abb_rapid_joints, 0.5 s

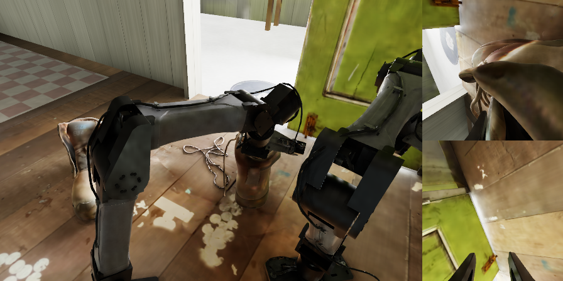R joints -52 64 76 -68 12 102, 139 -460 265, 17 -55 -82, -32 76 -57, 39. L joints -65 106 96 -46 -28 61, 276 -159 206, 65 -24 -72, -63 36 -68, 19. Camera -260 44 639, 79 -11 -61, -13 -99 0
T_ROB_R: MoveAbsJ [-52.5,64.3,75.9,-67.7,12.1,102.2], vmax, fine, tool0;
T_ROB_R: g_MoveTo 39.2;
T_ROB_L: MoveAbsJ [-64.9,105.9,96.3,-46.2,-28.5,60.7], vmax, fine, tool0;
T_ROB_L: g_MoveTo 18.7;

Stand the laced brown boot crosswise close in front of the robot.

T_ROB_R: g_MoveTo 39.0;
T_ROB_L: MoveAbsJ [-62.0,85.1,70.6,-32.2,-8.4,84.6], vmax, fine, tool0;
T_ROB_L: g_MoveTo 0.0;
